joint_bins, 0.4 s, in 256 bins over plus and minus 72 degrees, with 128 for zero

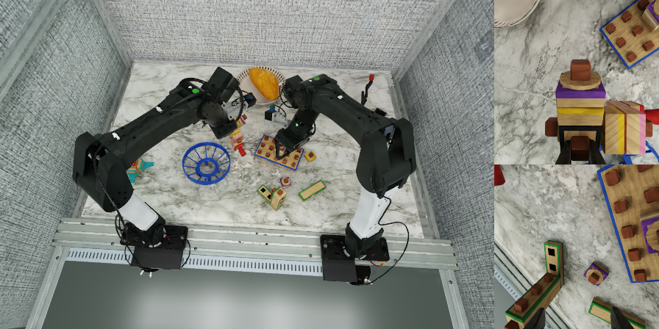R joints 30 107 90 -77 -22 -17, 255 -81 134, -25 28 -93, 68 -63 -38, 49. L joints -35 89 78 -53 -4 24, 313 99 183, 40 -18 -90, -80 -55 -24, 13. Camera -173 11 865, 46 3 -89, 6 -100 0

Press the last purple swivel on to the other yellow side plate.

141 118 106 144 148 82 136 128 128 128 128 128 128 0
